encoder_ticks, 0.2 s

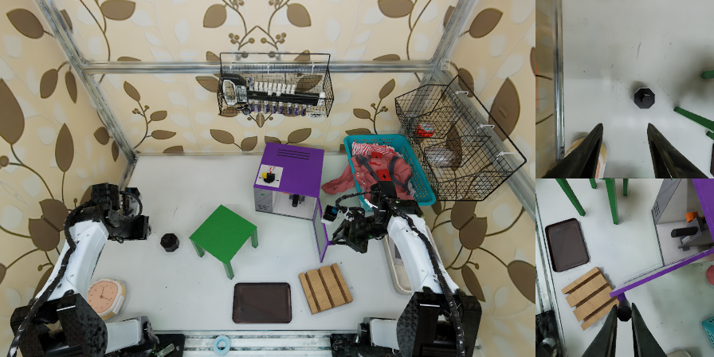R joints -5 76 63 -66 -33 -72, 256 -233 161, 18 54 -82, 95 -33 -1, 16. L joints 14 75 60 -54 6 11, 294 361 147, 38 0 -92, 2 -100 1, 55. Camera -123 -40 907, 63 1 -78, 0 -100 -1
1995,2918,2765,1292,1667,1229,16,2205,2898,2735,1430,2111,2173,55

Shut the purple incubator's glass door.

2009,2912,2747,1329,1691,1295,10,2205,2898,2735,1430,2111,2173,56
